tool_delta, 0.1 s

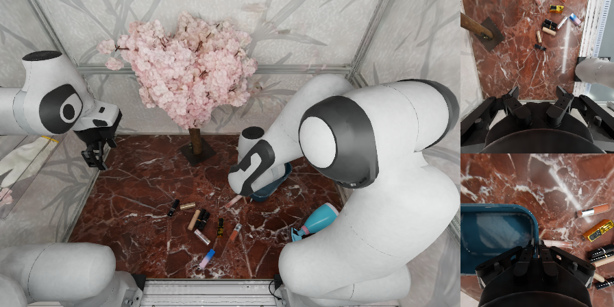R 67 806 487, 0 100 0, -69 0 -72, 7. L -389 544 449, -2 100 1, 2 1 -100, 85. Camera 872, -1 76 65, 100 1 0

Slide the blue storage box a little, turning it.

R521494500499500480493
